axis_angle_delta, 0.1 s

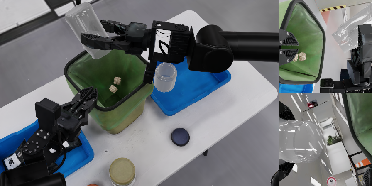R 646 72 411, 69 73 1, -68 64 37, 71. L 550 132 279, 49 -82 -29, -86 -50 -2, 9. Camera 168 220 953, 40 -26 -88, -55 -83 0

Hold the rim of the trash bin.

right position: -0.9 0.7 1.4; rotation: -0.50 -0.87 0.00 9.3; gripper: 3.0
left position: -0.2 0.1 -1.0; rotation: 0.32 0.95 -0.02 1.3; gripper: 0.8
